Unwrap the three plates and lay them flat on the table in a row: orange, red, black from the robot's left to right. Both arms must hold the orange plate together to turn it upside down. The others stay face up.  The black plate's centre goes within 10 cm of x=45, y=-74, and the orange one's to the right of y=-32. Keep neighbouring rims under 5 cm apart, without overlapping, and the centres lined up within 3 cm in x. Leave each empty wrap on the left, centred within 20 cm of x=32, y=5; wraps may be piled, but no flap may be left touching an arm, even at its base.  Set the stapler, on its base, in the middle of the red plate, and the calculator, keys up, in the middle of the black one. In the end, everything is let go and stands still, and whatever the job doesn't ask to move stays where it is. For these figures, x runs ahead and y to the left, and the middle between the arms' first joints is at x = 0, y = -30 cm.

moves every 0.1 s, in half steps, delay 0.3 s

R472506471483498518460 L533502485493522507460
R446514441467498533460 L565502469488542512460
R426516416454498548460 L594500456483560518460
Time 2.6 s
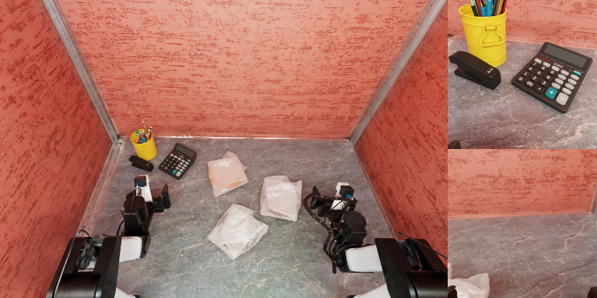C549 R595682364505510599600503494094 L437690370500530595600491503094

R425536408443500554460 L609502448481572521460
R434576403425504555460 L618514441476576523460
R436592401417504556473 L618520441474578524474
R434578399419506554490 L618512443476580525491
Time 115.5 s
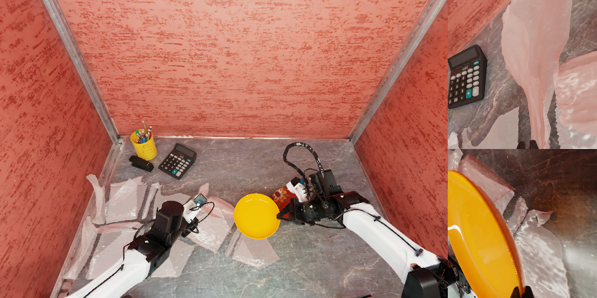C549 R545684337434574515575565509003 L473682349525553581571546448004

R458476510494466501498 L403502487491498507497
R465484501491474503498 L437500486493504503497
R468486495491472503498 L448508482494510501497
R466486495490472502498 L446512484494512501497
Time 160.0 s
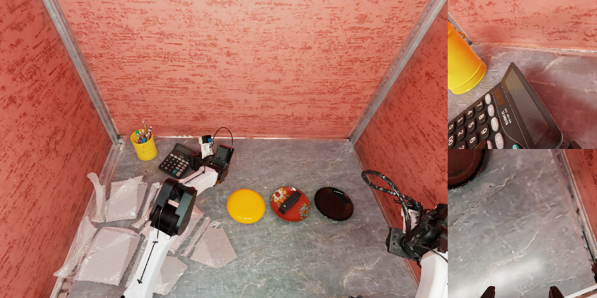C549 R625673311521591536593492465039 L468701417438535570578537550056

L477546531
L489536521
L498526514500502502475
L502522512500502502475
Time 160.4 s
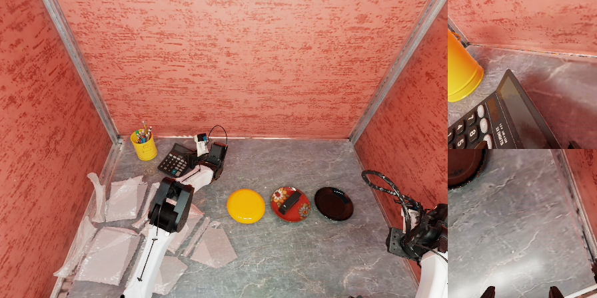C549 R625673311521591536593492465039 L463704422437535569578537551056

L500522510500502502487
L500524510
L499522508
L497516504
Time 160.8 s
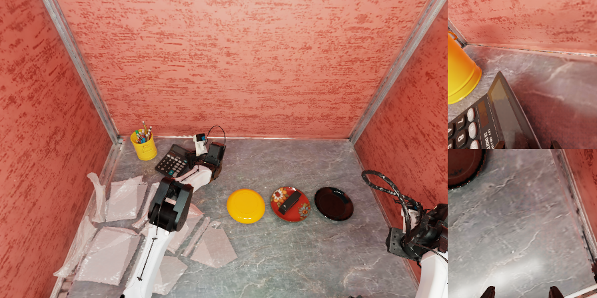C549 R625673311521591536593492465039 L462705423438535570578537551032

L497506479498500500493
L499502453498500500493
L496504431496500499487
L498504421494500499490
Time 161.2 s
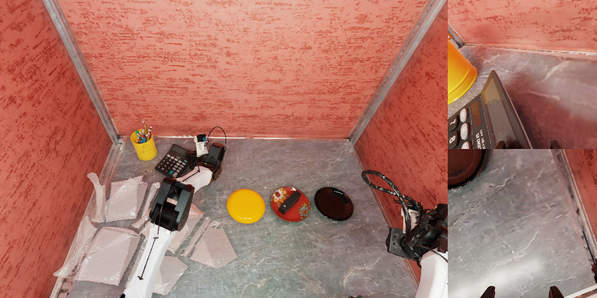C549 R625673311521591536593492465039 L463707424438535570578538550030

L499504441496500497492
L510506459499514494494
L521504471501528492500
L528504478499544492500
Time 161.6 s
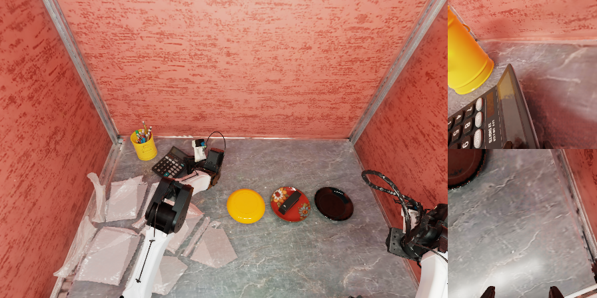C549 R625673311521591536593492465039 L460707416435533569575541551021

L536502489499556492500
L538502500497564491506
L540502506498568490500
L537502508498556490500
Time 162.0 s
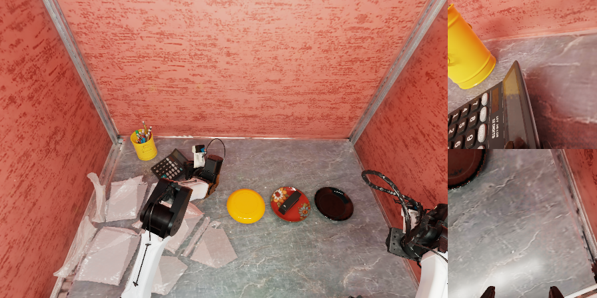C549 R625673311521591536593492465039 L461707410442532575579542544019

L538502506498540490500
L528504504498528490518
L518506503496522489518
L502504500497514491511
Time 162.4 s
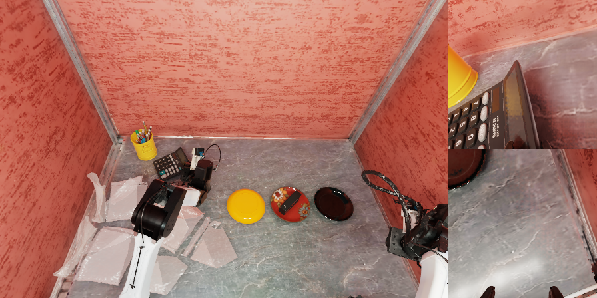C549 R625673311521591536593492465039 L461707411459532585587543526019

L493502493488498502500
L494500485478486513500
L501498482470476522500
L497496477466470525500
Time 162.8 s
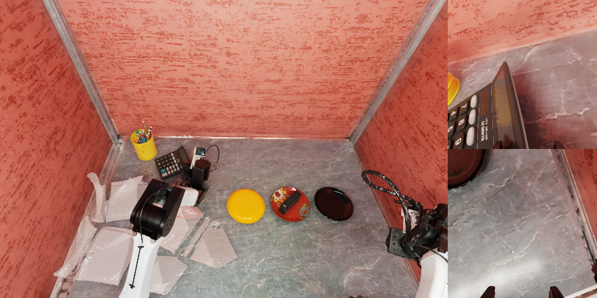C549 R625673311521591536593492465039 L464708412468535588590540517036

L498502471463466529500
L492520462459464532500
L483532455456462536500
L478530448454460537500
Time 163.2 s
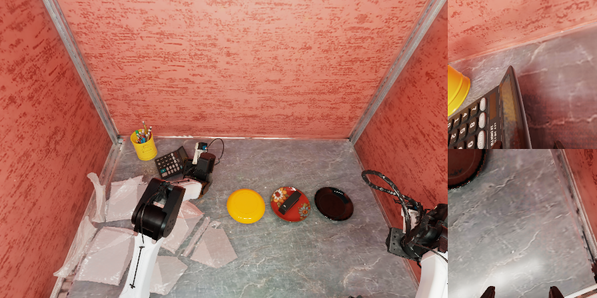C549 R625673311521591536593492465039 L464705414458540581585548520036

L477522450465470529500
L477512454477478521500
L476508456483486516500
L484500469492490511500
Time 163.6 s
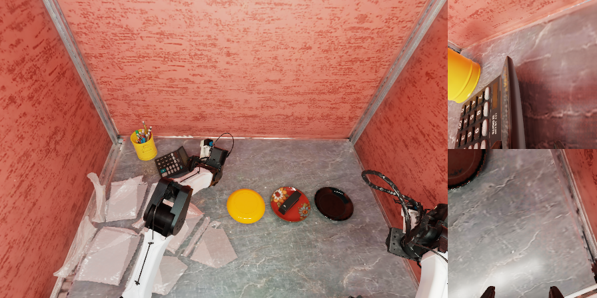C549 R625673311521591536593492465039 L466707414442546567575562523036

L491496480497494508500
L492494485499494506500
L496494489499496504500
L497494491
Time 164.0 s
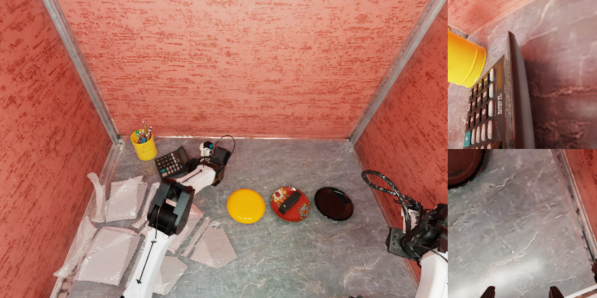C549 R625673311521591536593492465039 L464709409436548560570568521036

L501494496
L502494498
L502496500
L500496500
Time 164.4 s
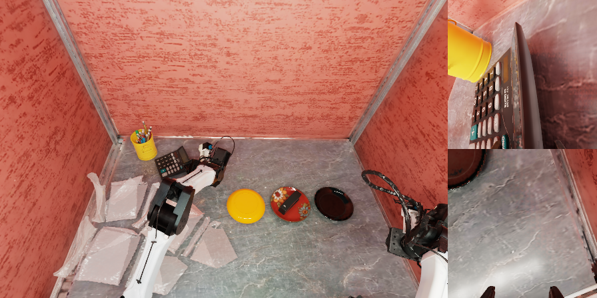C549 R625673311521591536593492465039 L462709408433547558568570523036

L500496500
L500496500
L500496500
L500496500
hold
L500496502
L500494502
L502494502
L502494502
L502494502
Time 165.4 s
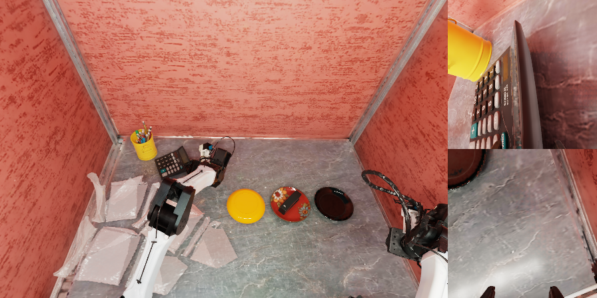C549 R625673311521591536593492465039 L463709408433547558568570522036

L502494502
L502494502
L502494502
L493494507502488500494
L486492510502474500494
L479500517502476500500
L467536505493480505500
L461568480482488509491
L464570482482490509491
L474554488487494508495
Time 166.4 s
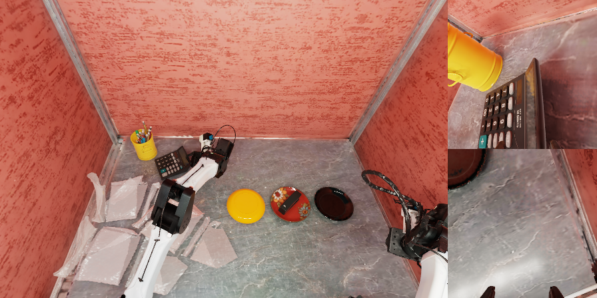C549 R625673311521591536593492465040 L465700413432545558570564532031

L481548489489494508500
L481548489489496508500
L481548489489496506500
L485542492491496507490
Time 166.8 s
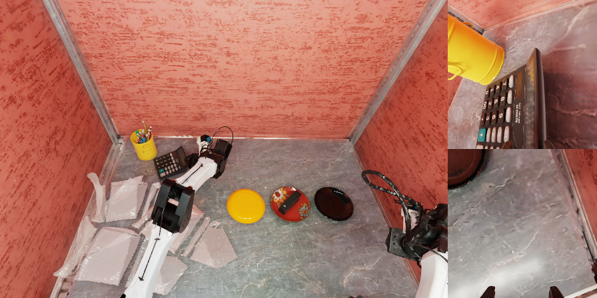C549 R625673311521591536593492465040 L462703412429546554568566532022

L489528494493496505490
L494512497498498502495
L500506498
L500506498
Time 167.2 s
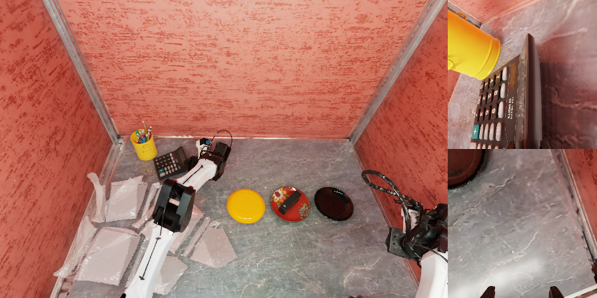C549 R625673311521591536593492465040 L460707411427546551565569531017

L500506498
L511476483498500500485
L521444467498500500485
L529416454498502498486
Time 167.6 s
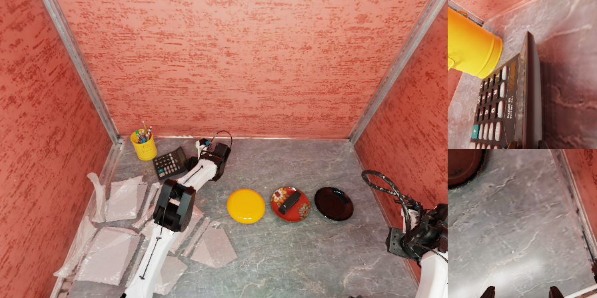C549 R625673311521591536593492465040 L460708411426545551564570531015

L537386445
L535388459
L527398480511502496490
L513418494513500496490
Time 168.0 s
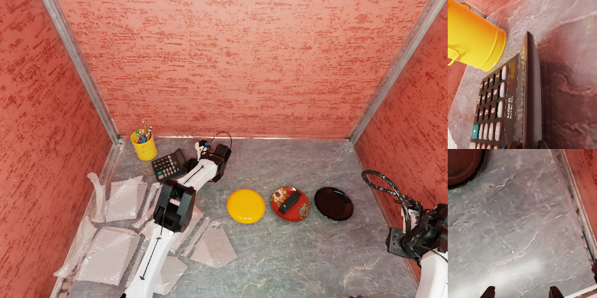C549 R625673311521591536593492465040 L460707406425546547563572530015

L508432499510500498490
L505434505512500498490
L507432507515502496490
L509436509515502496490
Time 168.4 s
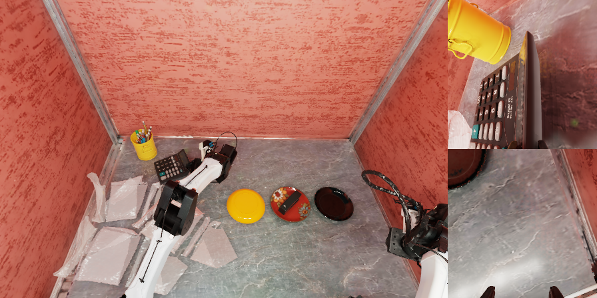C549 R625673311521591536593492465040 L464702402426548547564572527015

L507444507512502498490
L505464505508502499490
L503488505
L502504502
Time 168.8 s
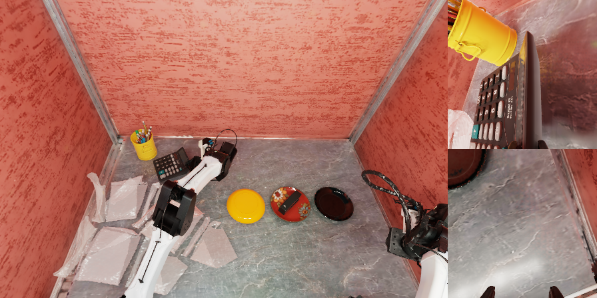C549 R625673311521591536593492465040 L464696402427548549565570529015

L500506502
L500506502
L498506500
L498508500
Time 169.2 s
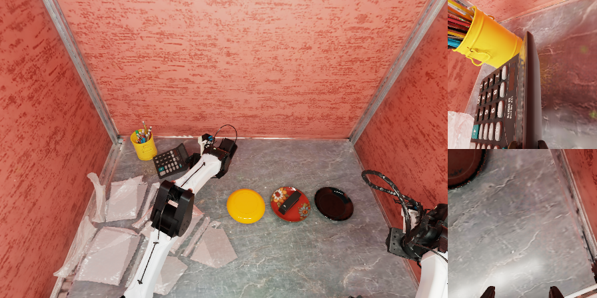C549 R625673311521591536593492465040 L464693403428547550566568531015

L498508500
L498508500
L498510498
L498510498
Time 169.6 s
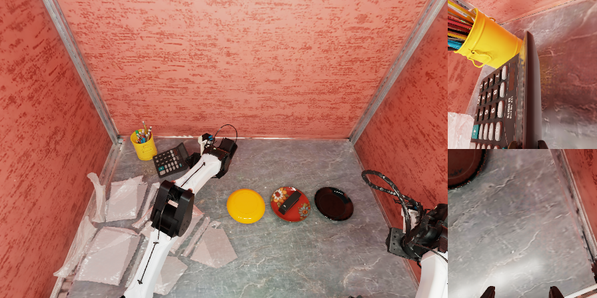C549 R625673311521591536593492465040 L464692403427547551566569531015

L500510498
L500510498
L498510498
L498508498
L498510498
L500508498
L543498496498520502490
L588488495498542502490
L626470495500562500490
L654428509509572491490
L666400523517576480490
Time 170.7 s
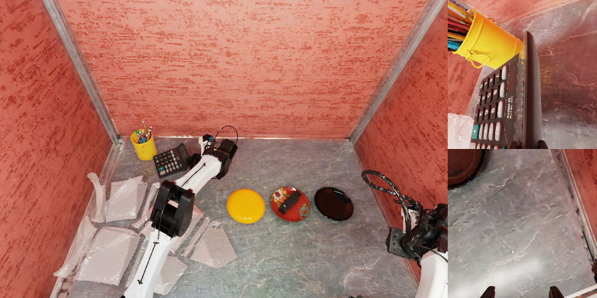C549 R625673311521591536593492465040 L465695402428546551565571527015

L664394529519576479490
L661410520515576480490
L660426512511578483490
L664434497509580483490
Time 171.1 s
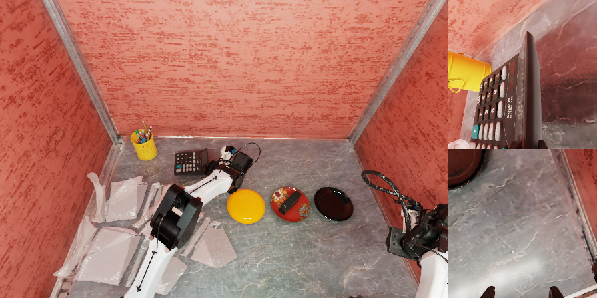C549 R625673311521591536593492465040 L486695398447547570566575500015

L670430487509582483490
L680424471509584481490
L684416463512584477490
L684418447512584477490
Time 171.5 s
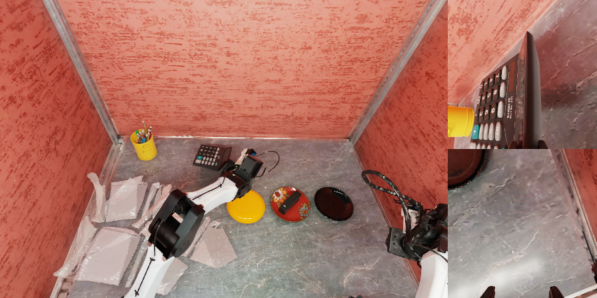C549 R625673311521591536593492465040 L505692397473549583563574477015

L682420437510582477490
L683424427510582477490
L684422421510584475490
L684420419508584473490
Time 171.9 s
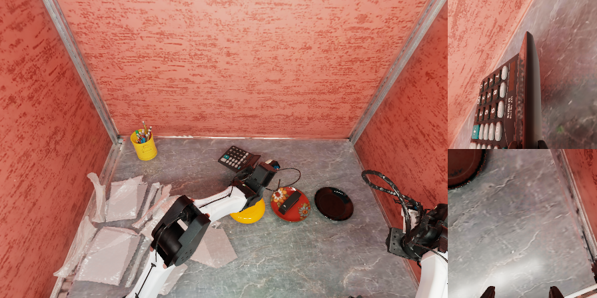C549 R625673311521591536593492465040 L528692390504552585551573453015

L687420417508584473490
L689422417508582473490
L691432416508582475490
L677462414503578478490
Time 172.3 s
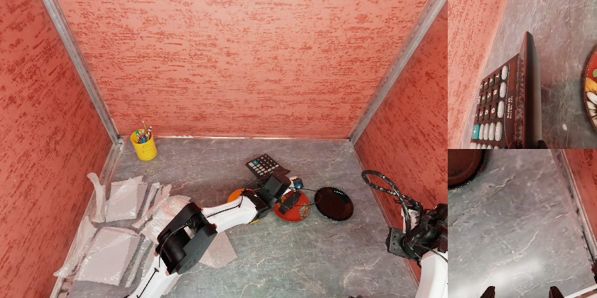C549 R625673311521591536593492465040 L551691377534554577532570436015

L661484413501572482490
L642500418500564484490
L629506423500558484490
L618508427500552484490
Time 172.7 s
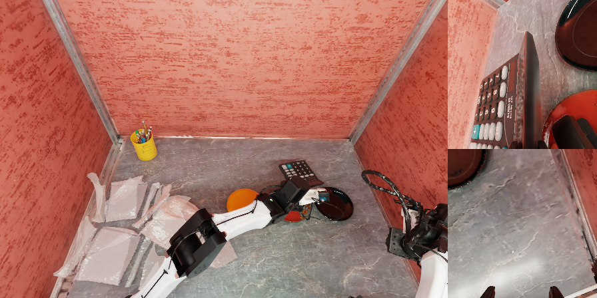C549 R625673311521591536593492465040 L575688366559551562513570430015

L611508432501548482490
L588510451501538480490
L568516466501530480490
L548496479501524480490
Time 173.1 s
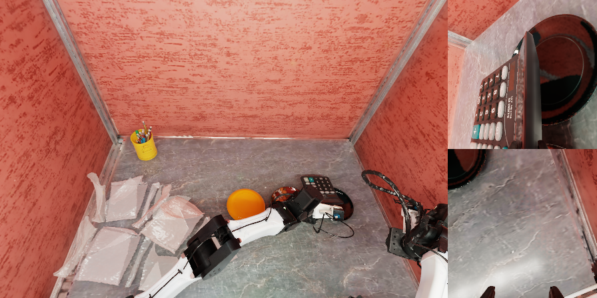C549 R625673311521591536593492465040 L590697357570553548497569428015

L540484478499522482490
L532480477496520483490
L530480476496520483490
L530480476496520485490
